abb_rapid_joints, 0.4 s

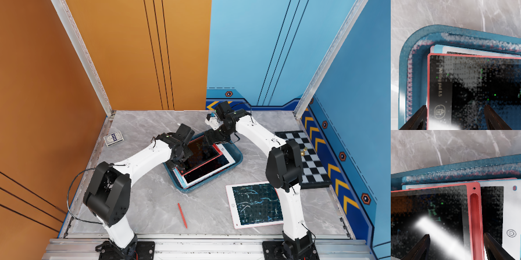R joints 27 128 116 -57 -20 7, 435 -18 110, 14 45 -88, 43 -83 -35, 68. L joints -32 98 75 -46 -11 -68, 346 124 109, 38 -2 -92, 56 -79 25, 71. Camera -126 54 875, 64 0 -77, 0 -100 0
T_ROB_R: MoveAbsJ [27.0,127.9,115.9,-56.5,-19.8,6.8], vmax, fine, tool0;
T_ROB_R: g_MoveTo 67.7;
T_ROB_L: MoveAbsJ [-32.1,98.1,74.6,-46.1,-10.6,-68.0], vmax, fine, tool0;
T_ROB_L: g_MoveTo 71.1;

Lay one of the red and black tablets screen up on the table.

T_ROB_R: MoveAbsJ [26.2,124.6,116.8,-58.5,-19.7,7.5], vmax, fine, tool0;
T_ROB_R: g_MoveTo 67.0;
T_ROB_L: MoveAbsJ [-32.6,95.7,76.0,-42.7,-10.0,-68.9], vmax, fine, tool0;
T_ROB_L: g_MoveTo 70.3;
